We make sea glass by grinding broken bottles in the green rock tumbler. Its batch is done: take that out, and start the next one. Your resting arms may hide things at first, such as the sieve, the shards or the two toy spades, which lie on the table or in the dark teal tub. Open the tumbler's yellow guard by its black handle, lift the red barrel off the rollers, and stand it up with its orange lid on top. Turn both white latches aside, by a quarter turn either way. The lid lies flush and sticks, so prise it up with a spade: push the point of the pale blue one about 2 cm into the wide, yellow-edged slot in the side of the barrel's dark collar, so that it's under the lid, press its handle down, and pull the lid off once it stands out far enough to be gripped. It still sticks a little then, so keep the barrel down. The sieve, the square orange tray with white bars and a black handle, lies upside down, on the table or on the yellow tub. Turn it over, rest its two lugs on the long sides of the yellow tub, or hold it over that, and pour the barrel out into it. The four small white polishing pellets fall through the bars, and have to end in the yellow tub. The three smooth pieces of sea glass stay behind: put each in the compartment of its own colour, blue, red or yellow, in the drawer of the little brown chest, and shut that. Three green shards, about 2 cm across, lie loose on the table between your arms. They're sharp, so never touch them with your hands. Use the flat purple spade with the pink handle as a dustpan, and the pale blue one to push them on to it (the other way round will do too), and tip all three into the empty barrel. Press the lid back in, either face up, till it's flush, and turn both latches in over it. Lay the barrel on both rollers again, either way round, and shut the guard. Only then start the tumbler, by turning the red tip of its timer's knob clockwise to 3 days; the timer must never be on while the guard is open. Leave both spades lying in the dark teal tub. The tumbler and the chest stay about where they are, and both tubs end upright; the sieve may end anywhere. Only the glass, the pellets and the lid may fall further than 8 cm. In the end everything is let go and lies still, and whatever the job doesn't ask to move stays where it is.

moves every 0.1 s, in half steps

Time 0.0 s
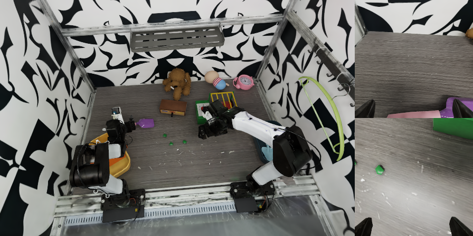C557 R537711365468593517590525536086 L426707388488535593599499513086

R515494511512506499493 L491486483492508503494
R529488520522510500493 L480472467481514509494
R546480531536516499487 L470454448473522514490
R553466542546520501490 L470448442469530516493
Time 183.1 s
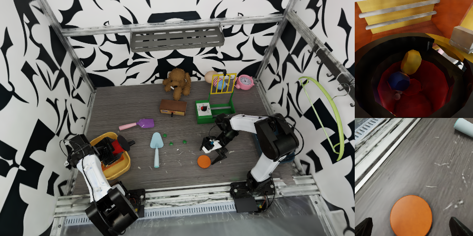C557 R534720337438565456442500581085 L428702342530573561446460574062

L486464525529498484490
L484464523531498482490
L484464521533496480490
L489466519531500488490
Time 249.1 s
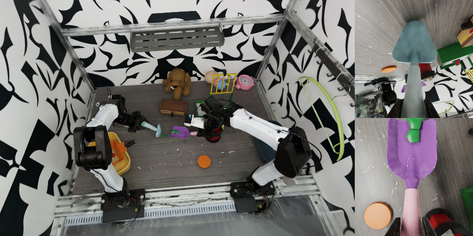C557 R525697359458590512519496598023 L465701369574567507518470594023

R592452444496512498490
R600472453496514498490
R591498460494512496490
R589514460494508494490
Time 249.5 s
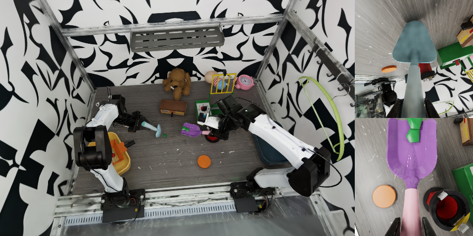C557 R539689354457588518527494596023 L465701369574567507518470594023

R587518464496506496490
R580518470498504498490
R580516472500504500490
R582518474500502500490
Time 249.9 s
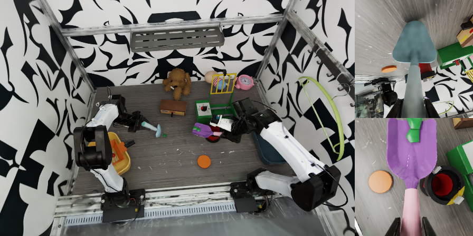C557 R552689353458588523534491594023 L465701369574567507518470594023

R574522475500502500490
R572526479502500500490
R571530485502498502490
R565530489502496502490
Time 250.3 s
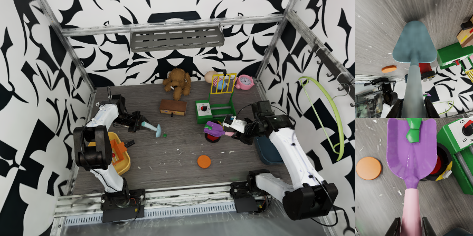C557 R566690353459586530542488590023 L465701369574567507518470594023

R560530500502496502490
R548530505502492502490
R542530507502492504490
R530528504500492504490
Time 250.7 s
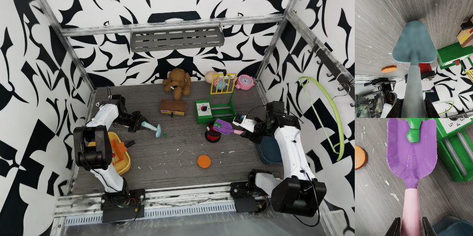C557 R577692356460585534544485589023 L465701369574567507518470594023

R518524505500492504490
R512522507500492504490
R512522507498496504490
R512520507
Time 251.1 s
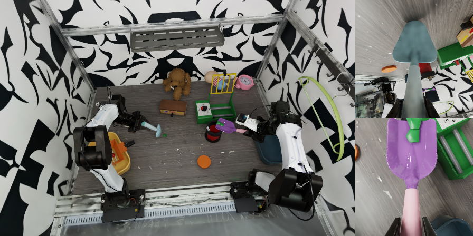C557 R580694359460585535542483589023 L465701369574567507518470594023

R508518505498498504490
R506516502
R506514502
R506514502498500506490
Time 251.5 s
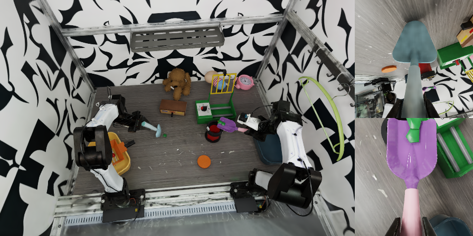C557 R582695361460584536542482589023 L465701369574567507518470594023

R504512500
R500510498
R496510494498498506490
R495510492496498506490
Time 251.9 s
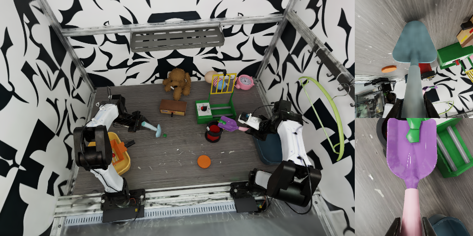C557 R583695362460584537542481589023 L465701369574567507518470594023

R495510490494498506490
R493512489494500506490
R493510489494500506490
R493510489494500504490
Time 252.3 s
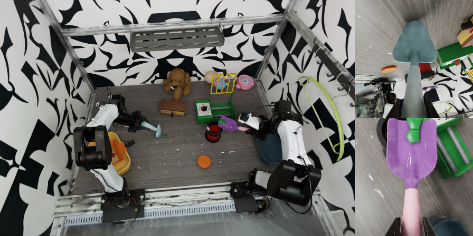C557 R583695362459584537542481589023 L465701369574567507518470594023

R495510490494500504490
R497510492
R498506494
R498504496
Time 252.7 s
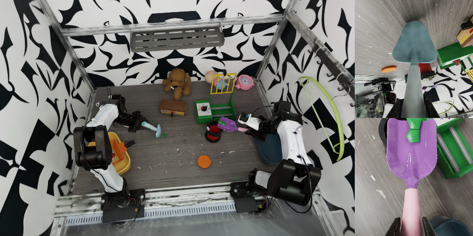C557 R583696362458584536542483589023 L465701369574567507518470594023

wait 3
R496498500503500490490
R494494500505500480490
R494492502510500471490
R498488504513502465490
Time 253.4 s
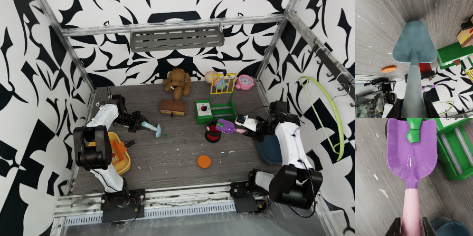C557 R580696360462586535538480590023 L465701369574567507518470594023

R503488508513506461490
R507488511513508459490
R509486515513510459490
R513482517511512461490
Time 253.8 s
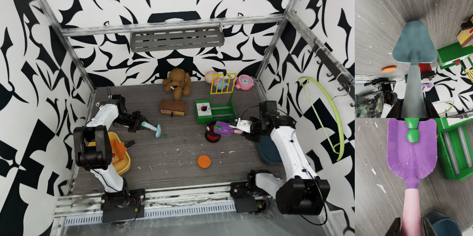C557 R577696359476590536531472591023 L465701369574567507518470594023

R515476521509514465490
R514468525508514467490
R512462527508512470490
R510462525506512472490
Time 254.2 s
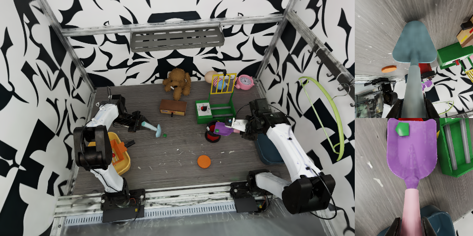C557 R576694360488593535527469591023 L465701369574567507518470594023

R508462523504512472490
R505462520502510472490
R505462520502510472490
R507462519502510472490
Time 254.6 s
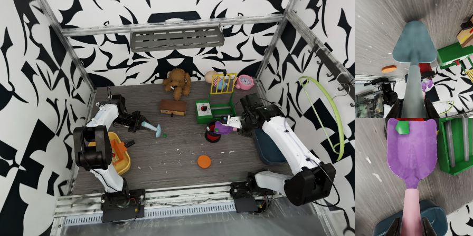C557 R574692361498595531523470592023 L465701369574567507518470594023

R507462519502510472490
R505462518502510474490
R505462516502508474490
R505462516502508474490
